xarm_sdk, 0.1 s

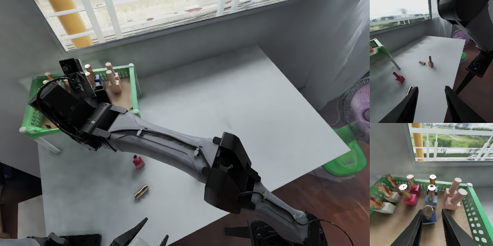R 386 223 193, 89 22 -41, 25 -97 3, 37. L 29 51 160, 75 -59 -30, -64 -77 -8, 53. Camera 32 -2 622, 48 -6 -87, -7 -100 3
right.set_servo_cartesian([386.1, 222.7, 193.2, 175.8, -65.9, 18.6])
right.set_gripper_position(340)
left.set_servo_cartesian([28.8, 51.2, 159.9, -165.0, -71.9, -53.9])
left.set_gripper_position(489)

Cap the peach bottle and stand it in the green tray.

right.set_servo_cartesian([372.0, 223.2, 205.1, 178.2, -67.2, 16.5])
right.set_gripper_position(347)
left.set_servo_cartesian([49.4, 18.1, 133.1, -168.2, -72.4, -41.8])
left.set_gripper_position(499)
